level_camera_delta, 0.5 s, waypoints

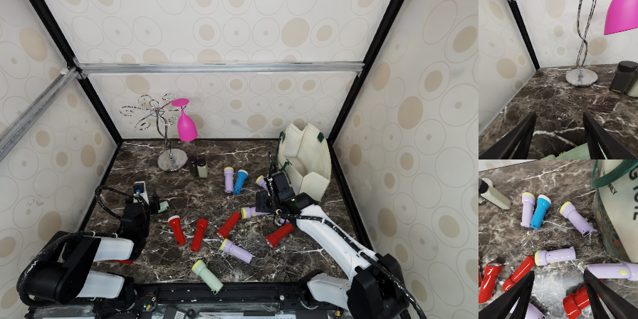R 111 736 412, -18 82 54, 98 17 6, 72. L -364 762 461, -23 21 95, 97 15 20, 69. Camera 878, 1 77 64, 100 -1 0

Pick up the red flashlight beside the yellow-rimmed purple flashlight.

R487422518489492526500 L638511465423513516500
